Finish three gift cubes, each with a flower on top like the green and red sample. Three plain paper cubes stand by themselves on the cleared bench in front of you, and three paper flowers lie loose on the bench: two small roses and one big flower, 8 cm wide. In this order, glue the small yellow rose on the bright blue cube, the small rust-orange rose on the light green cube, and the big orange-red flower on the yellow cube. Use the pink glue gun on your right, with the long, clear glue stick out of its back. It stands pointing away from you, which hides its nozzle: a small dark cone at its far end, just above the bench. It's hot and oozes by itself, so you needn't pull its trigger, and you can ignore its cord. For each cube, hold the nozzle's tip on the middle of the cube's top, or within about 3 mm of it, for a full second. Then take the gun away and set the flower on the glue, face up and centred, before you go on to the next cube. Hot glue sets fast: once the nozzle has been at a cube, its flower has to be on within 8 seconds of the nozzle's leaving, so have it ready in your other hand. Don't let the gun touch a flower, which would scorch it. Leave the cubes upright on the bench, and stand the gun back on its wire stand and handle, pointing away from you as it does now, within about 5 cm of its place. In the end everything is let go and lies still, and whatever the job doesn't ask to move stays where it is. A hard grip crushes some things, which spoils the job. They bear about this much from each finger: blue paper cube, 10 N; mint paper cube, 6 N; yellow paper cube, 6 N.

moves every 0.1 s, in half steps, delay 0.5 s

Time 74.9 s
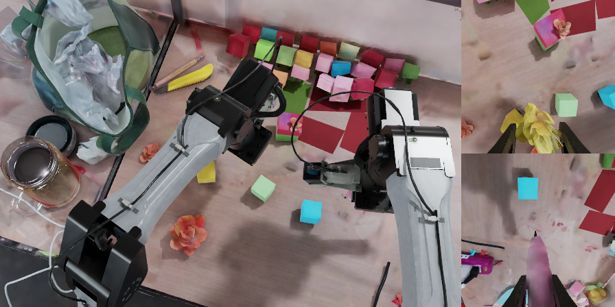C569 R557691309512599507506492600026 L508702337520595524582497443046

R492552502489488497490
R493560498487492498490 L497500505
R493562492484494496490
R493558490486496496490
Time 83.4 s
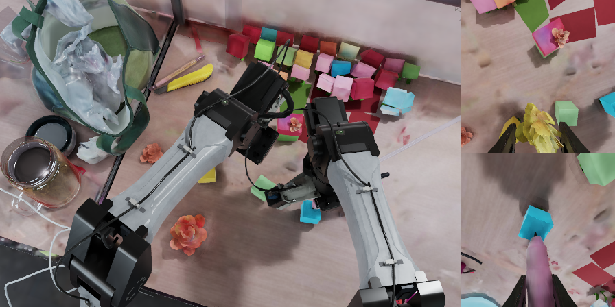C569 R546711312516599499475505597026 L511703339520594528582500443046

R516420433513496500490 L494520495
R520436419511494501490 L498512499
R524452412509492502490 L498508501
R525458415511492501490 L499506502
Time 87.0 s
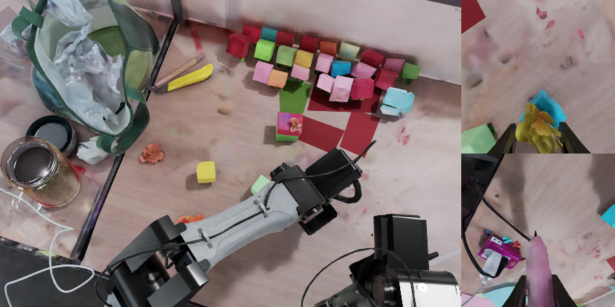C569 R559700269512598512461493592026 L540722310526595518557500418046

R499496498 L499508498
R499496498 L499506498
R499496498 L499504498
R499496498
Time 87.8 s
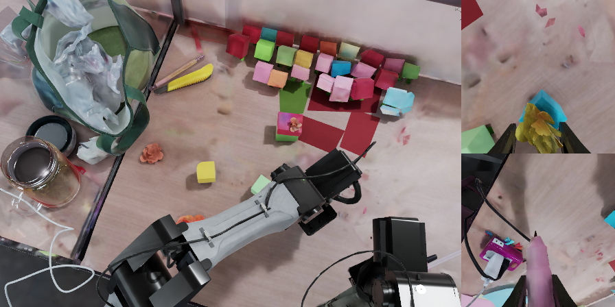C569 R559701268512599511460494592026 L540723310525595518557500418046

hold
hold
L500498500500500500522
L500498500500500500522
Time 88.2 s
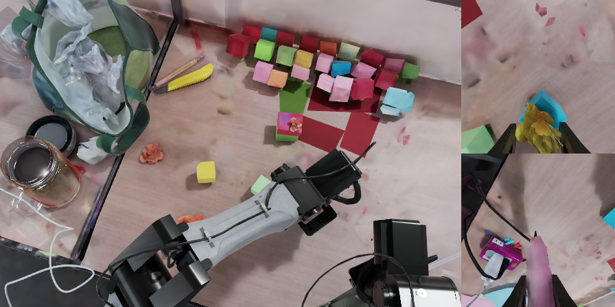C569 R559701267512598513460493591026 L540723310525595518557500418046

L500498500500500500512
hold
hold
hold
hold
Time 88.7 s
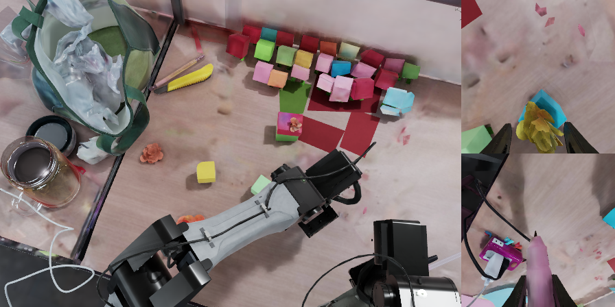C569 R559701267512598513460493591026 L540723310525595518557500418066

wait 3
L505470503503500495500
L510442505506500492500
L502404506506500492500
L498364507507500489500
L478362519510496485500
L461374530512490484500
L441398532509486487500
L424434539506480492500
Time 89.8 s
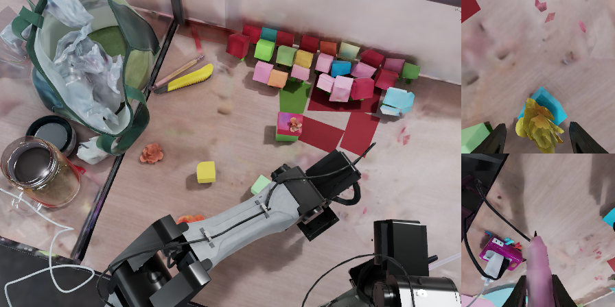C569 R559701267512598513460493591026 L538722309522596516557500418067

L415458536505478494500
L407476532503478497500
L433478522503484497500
L436476525505482494500
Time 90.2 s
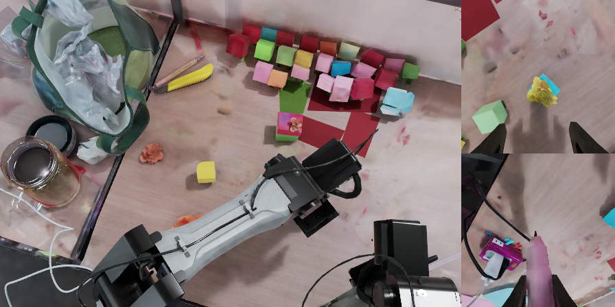C569 R559701267512598513460493591026 L533707310524595518559500420067

L431476527505478494500
L414476534505472496500
L437474527507478494500
L440474528507476494505
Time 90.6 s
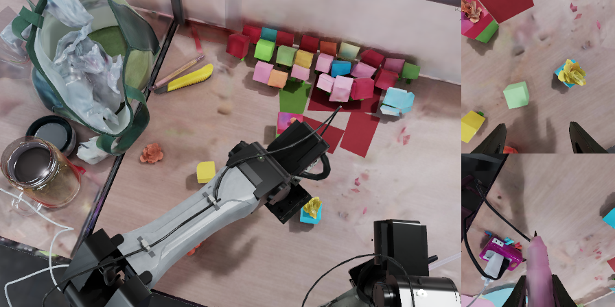C569 R559701267512598513460493591026 L520705315522596520568500427067

L432476531508474493505
L415478538508468493500
L409476539509464495500
L411476539509464495500
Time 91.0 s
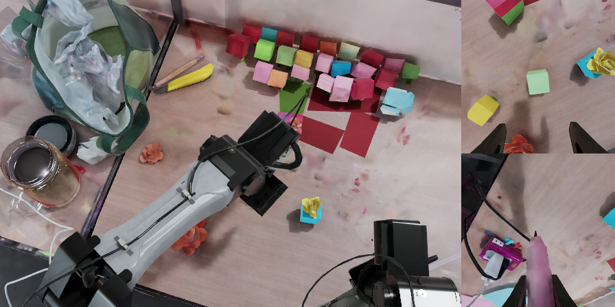C569 R559701267512598513460493591026 L509705318519596522575500434067

L413478538509464495500
L411480537509466495500
L409480537509466495500
L410480535509466495500
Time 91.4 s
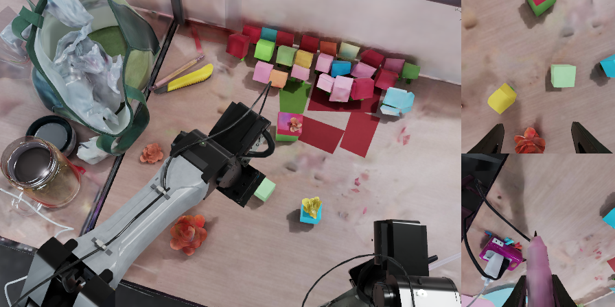C569 R559701267512598513460493591026 L498705323516595525583500445071

L410480535510468497500
L412482534508468498500
L410482535508470498500
L415496536510470497505
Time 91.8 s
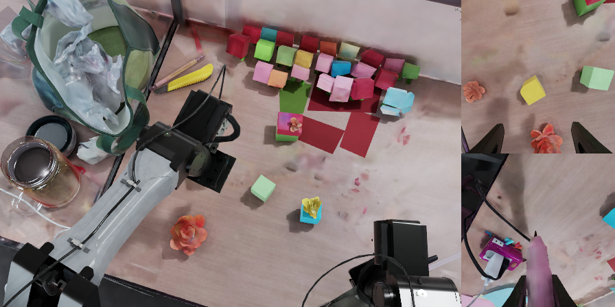C569 R559701267512598513460493591026 L484705329513595528592500460071

L421510538510472497505
L427522530506476498500
L449542524502478499500
L469558515500482500500
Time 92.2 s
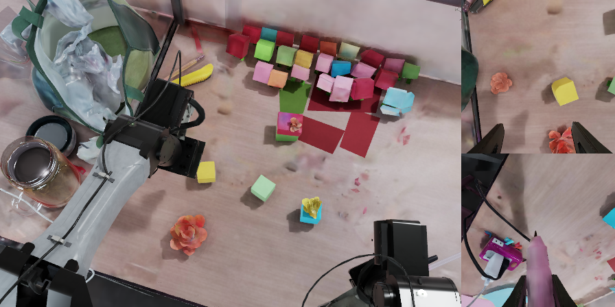C569 R559701267512598513460493591026 L472705333509595530596500473071

L483564507496486501500
L484550503496486501500
L485536506500490500500
L485530506500492500500
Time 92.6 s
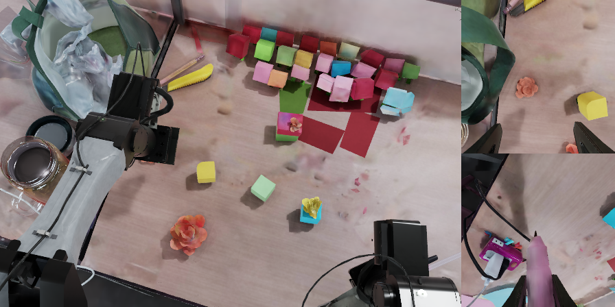C569 R559701267512598513460493591026 L459708341505593537599499488076

L487528504500492500500
L486526502498492501500
L486520502500492500500
L487518504501494502500
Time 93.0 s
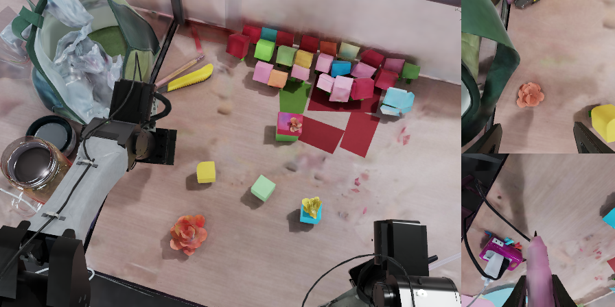C569 R559701267512598513460493591026 L459717342504593536600499491076

L486520502501494502500
L486522502499494502500
L485516500498494501500
L486510502
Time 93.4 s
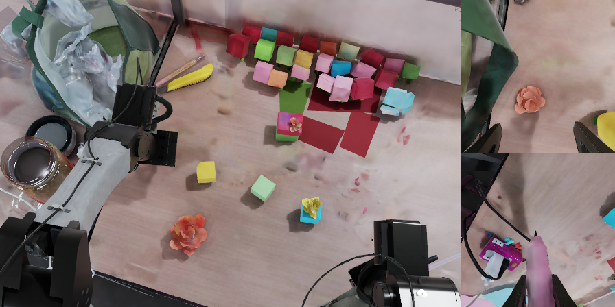C569 R559701267512598513460493591026 L459721342504593536600499492076

L488504501
L488504501
L488504501
L488504501
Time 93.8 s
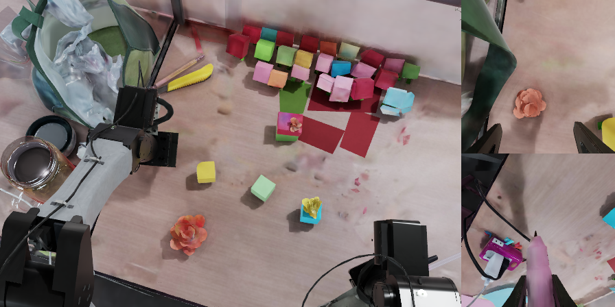C569 R559701267512598513460493591026 L459723342504594535600499492076

L488504501
L488504501
L488504501
L489504499
L494502500
L496500499
L496500501
hold
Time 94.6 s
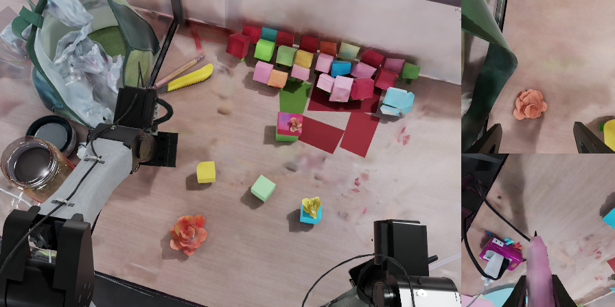C569 R559701267512598513460493591026 L458724343503593536600499493076

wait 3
L495514504
L491528505496500501500
L490540503492500502500
L491540505494500502500
L492528507
L493522506498500501500
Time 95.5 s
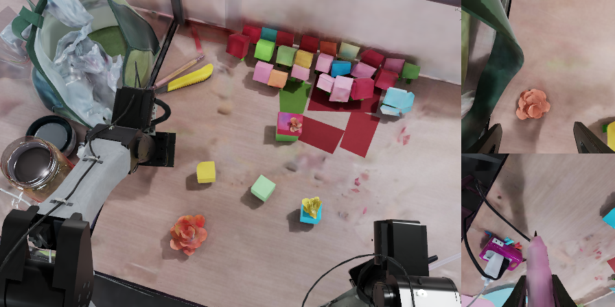C569 R559701267512598513460493591026 L457724343503593536600499495076

L495520504496502501500
L495520504
L499510504
L502506508
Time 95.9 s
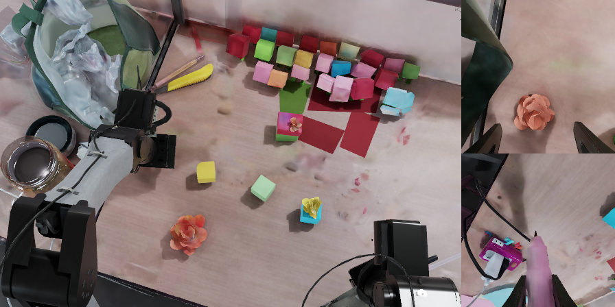C569 R559701267512598513460493591026 L457730343502594533600499495076

L502510506499504502500
L503510503
L503506503
L504500507
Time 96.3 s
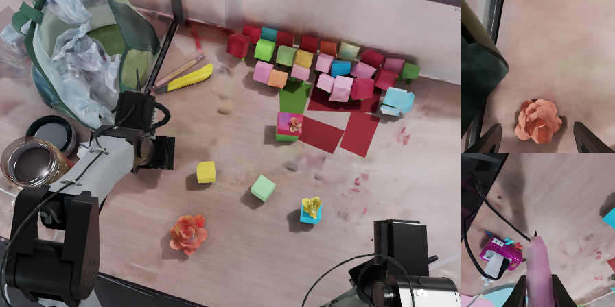C569 R559701267512598513460493591026 L456734344502595531600499497076

L504498507
L504498507
L504498507
L504498507
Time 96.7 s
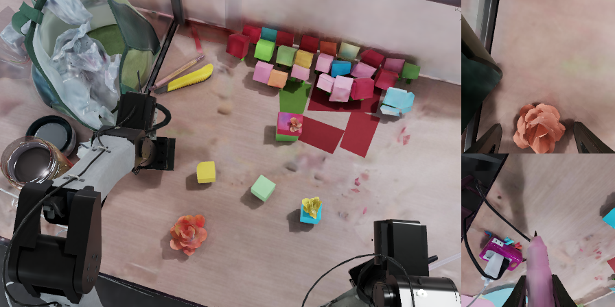C569 R559701267512598513460493591026 L455736343501595530600500497076

L504498505
L504498505
L504498505
L504498507
L504498505
L504498507
L504498505
L504498505
L504498505
L504498505500504500495
L504498505500504500495
L506496507502502499494
L506498505502502499494
L506498505500502500494
L506498505499502498494
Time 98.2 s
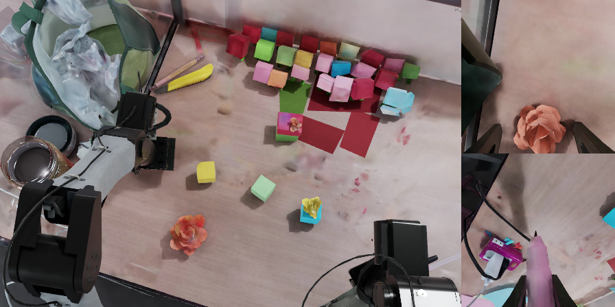C569 R559701267512598513460493591026 L455736344501595530600500496074

L505498503499502498494
L505496503499502498494
L505498503499502498494
L505498503499502498494
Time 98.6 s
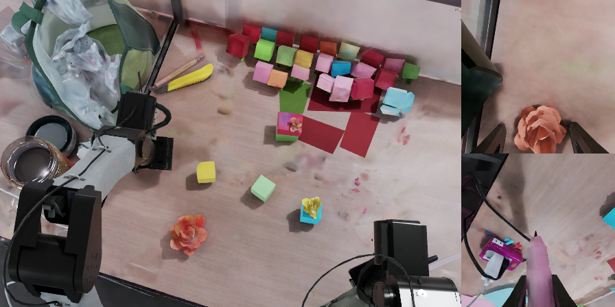C569 R559701267512598513460493591026 L455736344501595531600500496066

L505498503499502498494
L505498503499502498494
L505498503499502498494
L505498503500502500494
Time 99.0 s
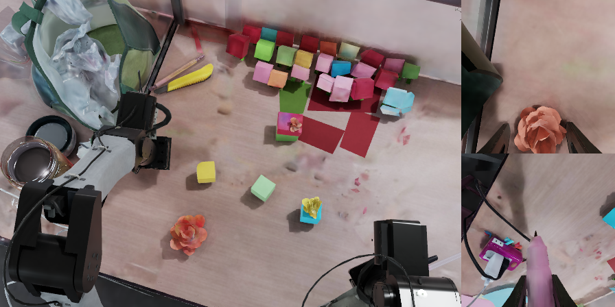C569 R559701267512598513460493591026 L455736344501595531600500496057

L503498503500502500494
L503496503500502500494
L502498501500502500495
L502496501500502500507
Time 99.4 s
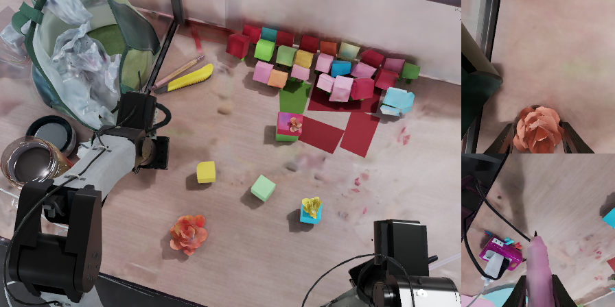C569 R559701267512598513460493591026 L455736344501595531600500496048

R500464513510500499490 L504466513506500498500
R499430523521500500490 L507434523512500499500
R485420548521500500490 L507406523514502498500
R472428567515500502490 L506382519516504497500
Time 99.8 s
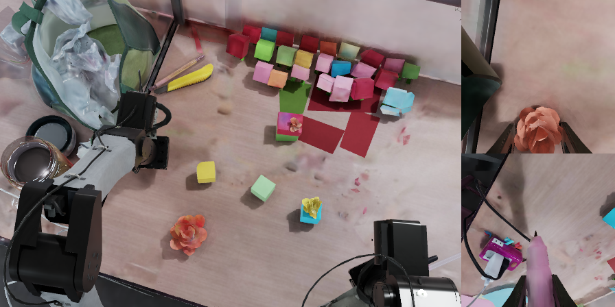C569 R559701267512598513460493591026 L455736344501595531600500496047

R464454569 L507372517516504497500
R458482571 L515368514516512497500
R455492574494504502490 L523374506513520496500
R454494576494504502490 L529378498512526497500
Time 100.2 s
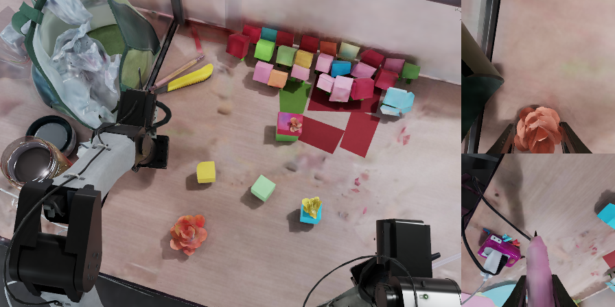C569 R559694270512597520460487591026 L455733344501596529600501495047

R468494555496506501490 L526402503513520496500
R468496553498506499490 L544410502513524496500
R464494561498504499490 L562416490509528495500
R456498576495504497490 L577410486509532495500
